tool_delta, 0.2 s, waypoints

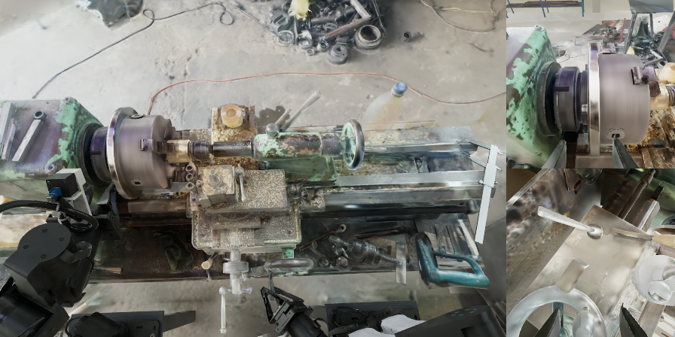R 36 795 16, -62 37 69, -54 -84 -4, 45. L -288 539 187, -4 37 93, 100 2 4, 35. Camera 1766, -1 92 39, 100 1 0

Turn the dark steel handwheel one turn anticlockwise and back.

R501495504502501499499 L500500500499499499501
